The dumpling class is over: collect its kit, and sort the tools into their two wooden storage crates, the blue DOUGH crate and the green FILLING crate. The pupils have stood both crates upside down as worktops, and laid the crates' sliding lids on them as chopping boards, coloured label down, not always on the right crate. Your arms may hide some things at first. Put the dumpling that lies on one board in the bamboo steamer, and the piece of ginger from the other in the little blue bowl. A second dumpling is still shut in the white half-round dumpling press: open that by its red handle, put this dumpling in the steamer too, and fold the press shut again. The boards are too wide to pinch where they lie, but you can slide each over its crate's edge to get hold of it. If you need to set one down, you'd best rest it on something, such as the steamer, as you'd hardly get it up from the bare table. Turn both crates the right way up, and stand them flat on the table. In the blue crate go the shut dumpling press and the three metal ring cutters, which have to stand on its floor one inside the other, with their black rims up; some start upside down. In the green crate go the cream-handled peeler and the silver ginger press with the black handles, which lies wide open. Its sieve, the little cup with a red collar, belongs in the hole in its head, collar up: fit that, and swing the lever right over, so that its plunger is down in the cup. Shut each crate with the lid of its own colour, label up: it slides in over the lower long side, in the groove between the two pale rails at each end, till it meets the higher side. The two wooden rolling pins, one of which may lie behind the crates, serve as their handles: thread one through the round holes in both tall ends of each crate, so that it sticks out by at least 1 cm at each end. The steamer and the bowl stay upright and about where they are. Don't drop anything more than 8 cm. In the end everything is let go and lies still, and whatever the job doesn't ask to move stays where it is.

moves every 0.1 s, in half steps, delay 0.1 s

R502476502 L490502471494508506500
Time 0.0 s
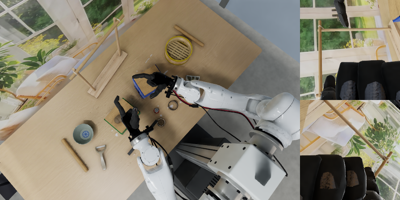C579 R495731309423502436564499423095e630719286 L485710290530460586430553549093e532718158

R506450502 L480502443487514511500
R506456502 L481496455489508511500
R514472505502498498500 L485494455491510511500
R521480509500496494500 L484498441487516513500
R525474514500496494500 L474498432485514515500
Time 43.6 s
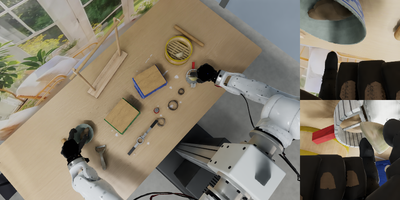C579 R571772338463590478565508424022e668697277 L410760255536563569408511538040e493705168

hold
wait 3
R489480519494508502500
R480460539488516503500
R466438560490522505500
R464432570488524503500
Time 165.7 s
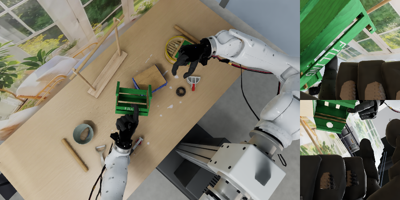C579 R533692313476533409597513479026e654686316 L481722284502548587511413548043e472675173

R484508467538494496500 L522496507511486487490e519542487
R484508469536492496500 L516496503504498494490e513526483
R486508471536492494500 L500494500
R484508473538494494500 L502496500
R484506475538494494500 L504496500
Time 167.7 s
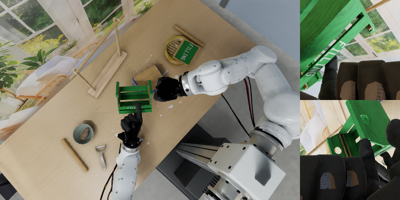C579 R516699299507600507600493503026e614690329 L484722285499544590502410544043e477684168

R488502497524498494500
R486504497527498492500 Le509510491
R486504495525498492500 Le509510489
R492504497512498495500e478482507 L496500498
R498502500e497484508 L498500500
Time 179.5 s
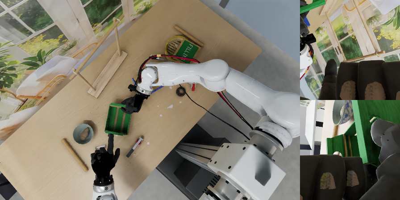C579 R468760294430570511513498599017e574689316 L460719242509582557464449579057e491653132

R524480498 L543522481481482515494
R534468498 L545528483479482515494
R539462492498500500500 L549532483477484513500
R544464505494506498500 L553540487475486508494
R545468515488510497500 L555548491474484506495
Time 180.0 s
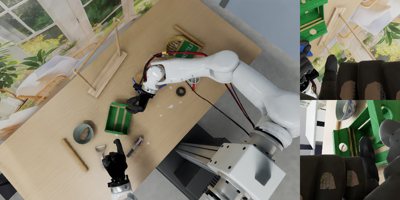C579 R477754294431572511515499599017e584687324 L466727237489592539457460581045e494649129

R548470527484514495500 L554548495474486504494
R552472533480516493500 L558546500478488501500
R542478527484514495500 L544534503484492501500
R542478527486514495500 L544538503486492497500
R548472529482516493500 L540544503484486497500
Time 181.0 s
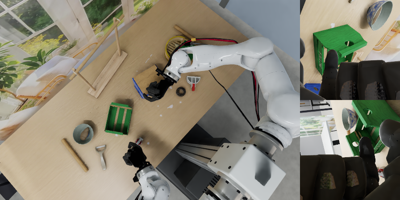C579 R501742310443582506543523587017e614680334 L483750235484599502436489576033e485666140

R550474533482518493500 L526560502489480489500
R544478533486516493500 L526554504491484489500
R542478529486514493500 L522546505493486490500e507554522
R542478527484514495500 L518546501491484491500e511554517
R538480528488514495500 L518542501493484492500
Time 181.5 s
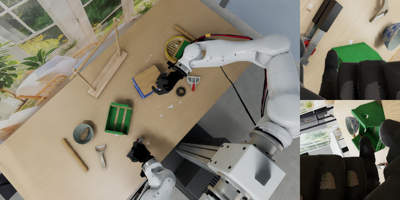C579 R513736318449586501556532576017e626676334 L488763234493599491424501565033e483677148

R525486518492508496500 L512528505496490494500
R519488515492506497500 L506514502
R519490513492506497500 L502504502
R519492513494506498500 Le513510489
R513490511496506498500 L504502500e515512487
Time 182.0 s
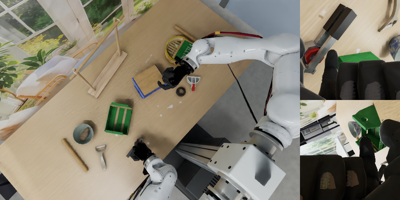C579 R519733322452588498562536570017e633673333 L489767235496599489422504562033e484682150

R511492509496506498500 L504502500
R509492509
R511494509496504498500
R511494509496504498500
R508496506 Le513508487
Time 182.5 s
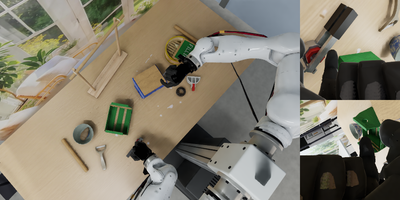C579 R522732324453588497566537566017e636671333 L489767235497599489422504562033e485684149

R502498504 Le513508489
hold
hold
hold
hold
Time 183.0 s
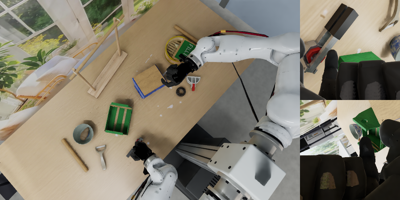C579 R522731324454588497566537566017e637671333 L489767235497599489422504562033e487684148

hold
hold
hold
hold
L478498507506494496500
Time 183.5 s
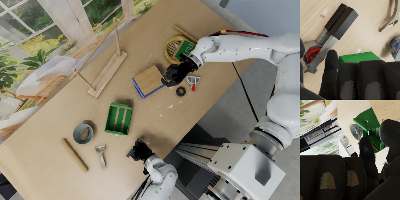C579 R522731324453588497566537566017e637671333 L489767235497599489422504562033e487684147

L457496515510490495500
L449508509504494500500
L460520501498500504500
L476534496496504504500e512518499
L488536497496504504500e514522499
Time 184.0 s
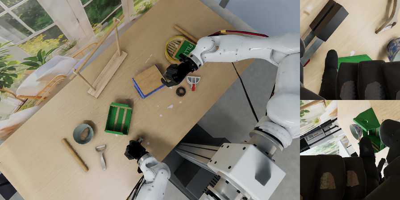C579 R522731324453588497566537566017e637671333 L481770237497600492421503561033e487685148

L494534494494502502500
L494524496
L496518498
L500518498
L502518498
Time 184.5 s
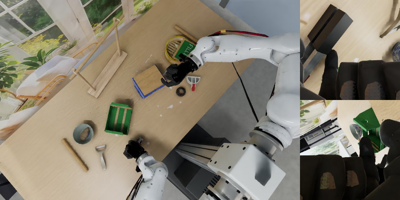C579 R522731324453588497566537566017e637671333 L480777237496599489421504562033e489688148

L500518496
L500518496e514514495
L502516498e516514495
L500510498
L500506498500500500469
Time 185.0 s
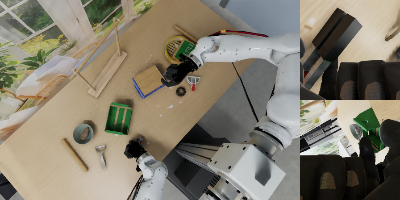C579 R522731324453588497566537566017e637671333 L480780237496599489421504561032e490691148

L500506498498500500469
L500502496498500500492
L500502494498500500492
L500502494500500500492
L500502494
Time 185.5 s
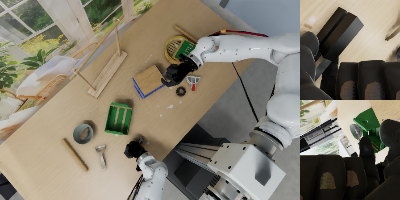C579 R522731324453588497566537566017e637671333 L480780237496599490421503562012e491691148

L500502494
L500502494
L500502494
L500502496
L502502496
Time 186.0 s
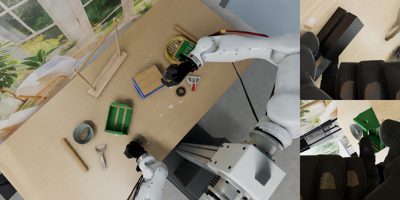C579 R522731324453588497566537566017e637671333 L480780236496599490421503562012e490690148

L502502496
hold
L500474498
L500446500
L494414524500498500492
L488398537502496500492
L481390547504494502492
L479392545502492502492
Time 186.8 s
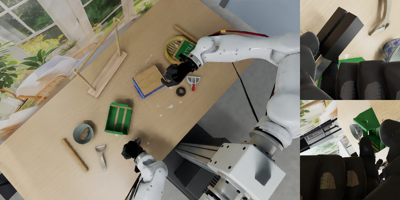C579 R522731324453588497566537566017e637671333 L477763237498599484418507557012e487685148

L475404554504492502492
L470416560506490502492
L468438566506488502492
L464454570506486504492e494542558
L469474548504490504492e499534544
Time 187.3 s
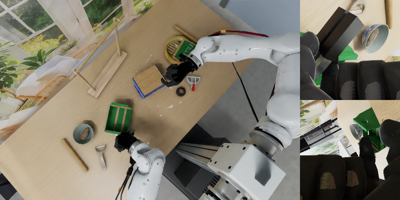C579 R522731324453588497566537566017e637671333 L469746251498599485412506548012e483688158

L467486548506488504492
L462496558506484504492
L460494564506484504492
L458496561506484504492
L458498559506484504492
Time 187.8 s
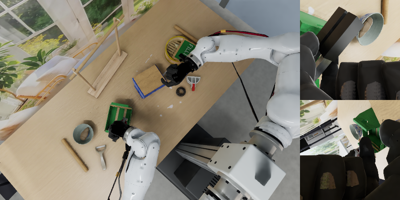C579 R522731324453588497566537566017e637671333 L462746263497599487407502537012e483695170

L465500552504486504492
L471498540504488504492
L478496533504490504492
L480496529502492502492
L484496525
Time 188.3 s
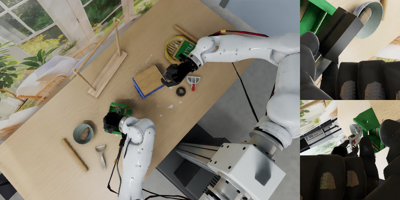C579 R522731324453588497566537566017e637671333 L456747272497599489404500528012e484699181

L487496521502496502492
L489494519504496502492
L489494519504496502492
L489494519
L489494519504496502492
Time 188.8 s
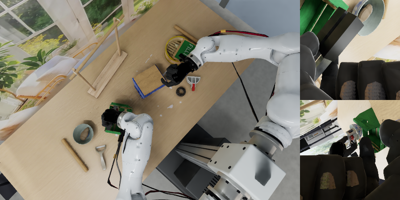C579 R522731324453588497566537566017e637671333 L453748275497599489403499525012e484699186

L489492515
L493492510
L496492508
L497492508
L497492508
L497492508
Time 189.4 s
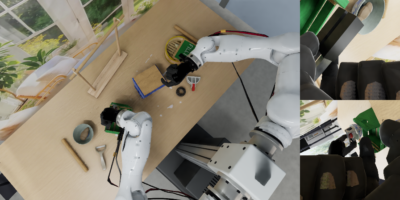C579 R522731324453588497566537566017e637671333 L452748276496599490403499523012e485700187

L498494506
L498496504
hold
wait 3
L504508496500498502492
L509514491
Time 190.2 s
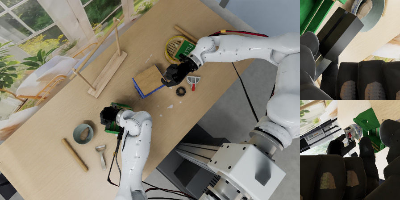C579 R522731324453588497566537566017e637671333 L452746277494599491403497523012e485700188

L513524487498496498492
L511522489498496498492
L506532494498494500492
L506548496498492500492
L504558496498492498492
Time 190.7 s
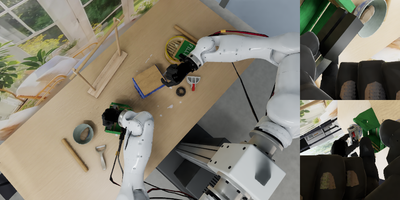C579 R522731324453588497566537566018e637671333 L453753276495599490402497518012e487702189

L502560496498492498492
L502560494498492500492e535532510
L504560494498492500492e541536511
L506558492498490498492
L502546494500492498492
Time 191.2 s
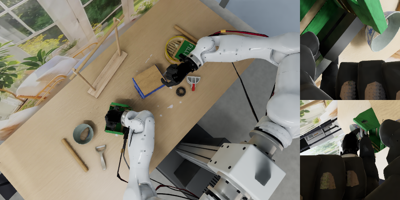C579 R522731324453588497566537566018e637671333 L454767276496599490401497511012e494708192

L500536496500494498492
L500524496
L502520498e524518504
L502520498500498500492e528520504
L506524494
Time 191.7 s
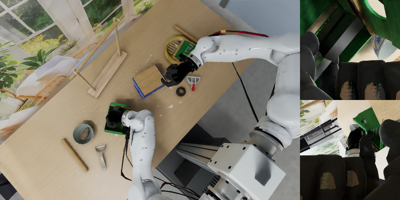C579 R522731324453588497566537566018e637671333 L454774276496599490400497509012e498711194

L502520496498496498492
L502516498
L500516498500496500492
L500514498e524514506
L502510498e520512501
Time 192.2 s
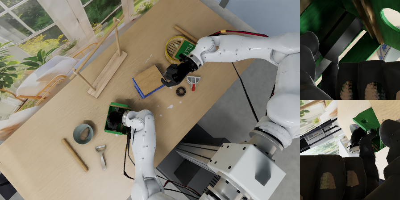C579 R522731324453588497566537566018e637671333 L453776276496599489400496507012e501713195

L504508496
L502504496
L502502498
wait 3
L502502498500500500514
L500502498500500500511
L500472500500500500507
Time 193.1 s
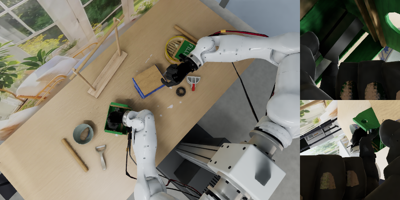C579 R522731324453588497566537566018e637671333 L454777275497599489400497506016e503714195

L500444500
L500422506504502500500e491496483
L502420504506500496500e493498482
L502444500506498496500
L503444492515498491500
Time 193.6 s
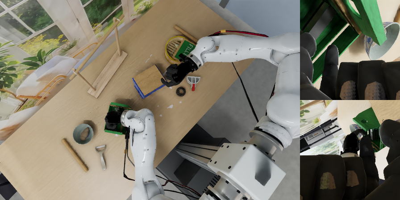C579 R522731324453588497566537566018e637671333 L454763274499600491400499505016e500713191

L505436478521496481500
L499450484517498487500
L499454482517498487505
L504450470523496479505
L489446453527492482505e506498432
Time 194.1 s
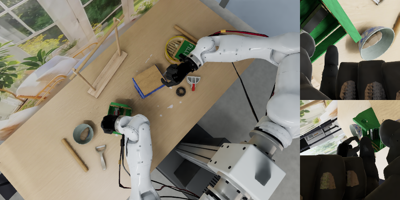C579 R522731324453588497566537566018e637671333 L454750267517598510402517502020e499711178

L483456447527490484500e515498425
L478476438525490486500
L470484434525490492500
L477494444518490493500
L477502446516490495500
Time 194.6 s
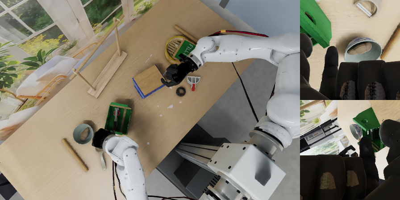C579 R522731324453588497566537566018e637671333 L449746254526592529404528499022e503710162

L476510440520490497500
L476512440518492497500
L481524445516490501505
L479534447518488507505
L489540451514490505500
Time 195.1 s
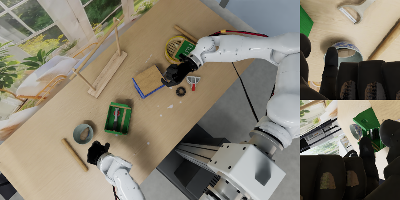C579 R522731324453588497566537566018e637671333 L444750241522585547404527496026e514710150

L489550451512490507500
L489554457511490509500
L494556462508490506500
L494544470506492506500
L497536478506494504500
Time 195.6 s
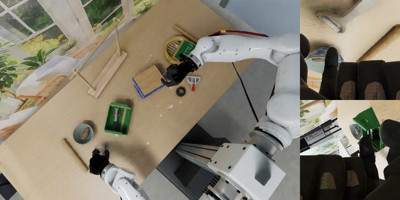C579 R522731324453588497566537566018e637671333 L441761232512582556402520491026e527712146

L497530480506496502500
L497526484504496502500
L497522484502496502500
L501518488502498502500
L499518488502496502500
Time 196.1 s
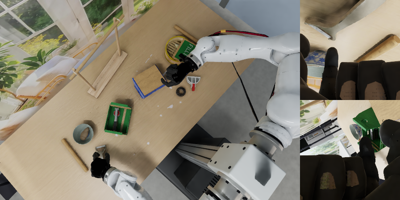C579 R522731324453588497566537566018e637671333 L440766229507580560402517489026e531713147

L499518490502496502500
L499518490502498502500e504498496
L501514492
L502510494
L502504498
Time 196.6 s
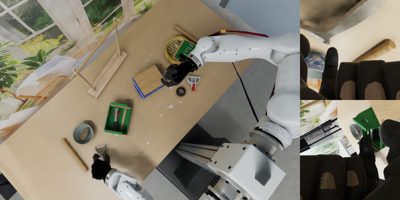C579 R522731324453588497566537566018e637671333 L439768227505579561402516488026e533713146

L500504498
L500504498
hold
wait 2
L494502498
L486502493
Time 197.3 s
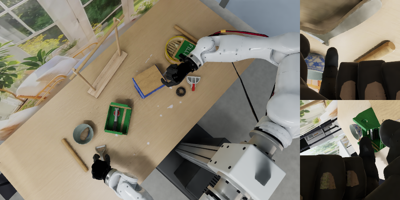C579 R522731324453588497566537566018e637671333 L439769227506579561402516488026e532713146

L482502493
L482500493
L488512499
L492520503
L498520506
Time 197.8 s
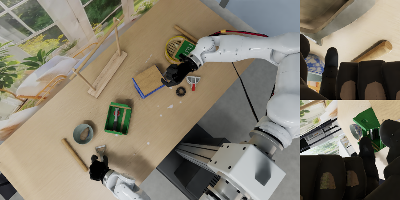C579 R522731324453588497566537566018e637671333 L436771226505579561402516488026e531713147

L500516506
L500514504
L500516504
L500516504
L500514506
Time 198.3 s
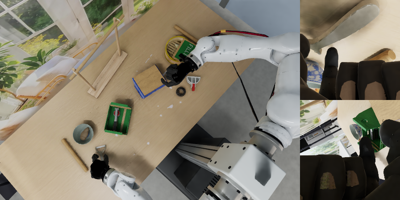C579 R522731324453588497566537566018e637671333 L436776227505579561402516488026e530714149

L500512504
L500506504500500502472
L500500502500498502472
L500500502500498500494
L500500502500500500494
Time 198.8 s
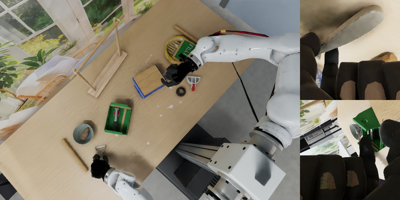C579 R522731324453588497566537566018e637671333 L436777227504579561402515487010e531715150

L502500502500500500494
hold
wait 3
L502470502
L504440504500502500494
L498446506
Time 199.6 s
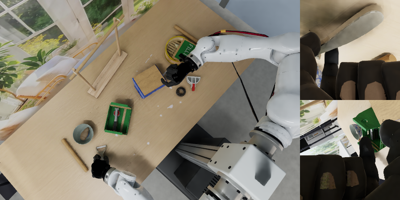C579 R522731324453588497566537566018e637671333 L437773227506580560402516487010e531714149

L503444512502506504494
L513436517502508504494
L513420523501510508494
L516422525500512506494
L518424529500514506494
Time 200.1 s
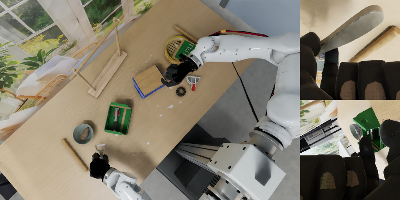C579 R522731324453588497566537566018e637671333 L440759231508580559401514494010e529711144

L518424531499514508494
L524436540496514506494
L527444550492514505494
L523452548492512505494e456488501
L525464556490514503494e445492511
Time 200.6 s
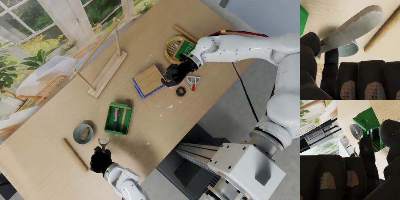C579 R522731324453588497566537566018e637671333 L446746240511584554401511504010e522708144

L530476564486514503494
L532476570486514503494
L533482572484516501494
L532484572482516503494
L530490572482514503494
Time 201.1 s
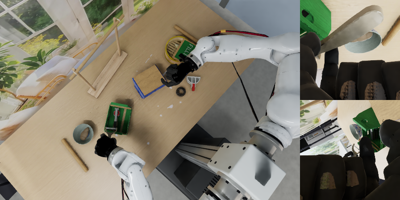C579 R522731324453588497566537566018e637671333 L454742255516591538402512514010e509709152

L519496547490508501494
L519496547488508501494
L521498551482510501494
L524494560486512501494
L517496547488508501494
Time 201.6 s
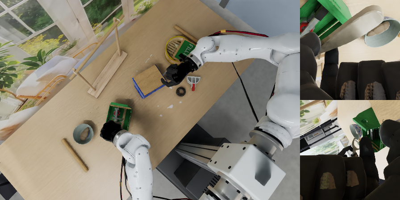C579 R522731324453588497566537566018e637671333 L460742268518595524403513520010e502711167

L514498537490506499494
L510498531492506499494
L508498525492504501494
L507498520494502502494
L505500516496502500494
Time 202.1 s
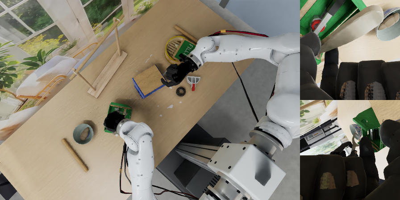C579 R522731324453588497566537566018e637671333 L464741276519597515404515524010e499712178

L501500512496502500494
L501500512496502502494
L503498514496502502494
L505500512496502500494
L499498508
